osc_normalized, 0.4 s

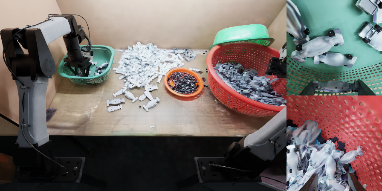R 370 -610 107, 37 -30 -88, -43 -89 13, 46. L 433 308 49, -18 6 -98, -32 -95 0, 62. Camera -84 -11 549, 60 0 -80, 0 -100 0

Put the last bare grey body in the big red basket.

[0.000, 0.000, 0.000, 0.000, 0.000, 0.000, 0.00, 0.005, 0.003, 0.005, -0.001, -0.007, -0.002, -0.19]
